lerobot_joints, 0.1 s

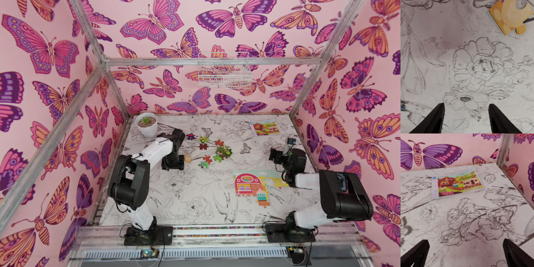R joints -8 87 21 41 1 2, 379 -357 94, 90 -13 -42, -16 -99 -3, 92. L joints -19 98 68 -59 -3 -18, 288 212 76, 3 4 -100, -3 -100 -4, 56. Camera -137 90 879, 63 -1 -77, -2 -100 0
{"right_j1.pos": -7.7, "right_j2.pos": 86.5, "right_j3.pos": 21.5, "right_j4.pos": 40.5, "right_j5.pos": 0.5, "right_j6.pos": 1.6, "right_grip.pos": 100, "left_j1.pos": -19.4, "left_j2.pos": 97.6, "left_j3.pos": 67.8, "left_j4.pos": -58.7, "left_j5.pos": -3.1, "left_j6.pos": -17.7, "left_grip.pos": 60}

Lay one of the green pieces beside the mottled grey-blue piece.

{"right_j1.pos": -7.7, "right_j2.pos": 86.5, "right_j3.pos": 21.5, "right_j4.pos": 40.5, "right_j5.pos": 0.5, "right_j6.pos": 1.6, "right_grip.pos": 100, "left_j1.pos": -23.8, "left_j2.pos": 102.0, "left_j3.pos": 72.0, "left_j4.pos": -59.5, "left_j5.pos": -1.9, "left_j6.pos": -23.0, "left_grip.pos": 61}
